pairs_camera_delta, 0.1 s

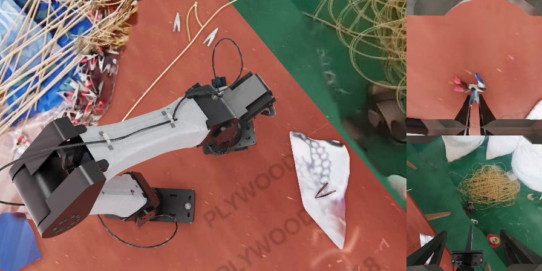R 475 -177 460, 23 -35 91, 97 2 -24, 92. L 64 12 849, 22 19 96, 96 -20 -19, 16. Camera 844, -23 -18 -96

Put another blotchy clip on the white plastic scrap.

R: position x=+0 y=+0 z=+0 rotation rx=+0.1 ry=+0.0 rz=+0.0 | L: position x=+5 y=-10 z=-16 rotation rx=+1.3 ry=+1.7 rz=-0.6 grip=-5
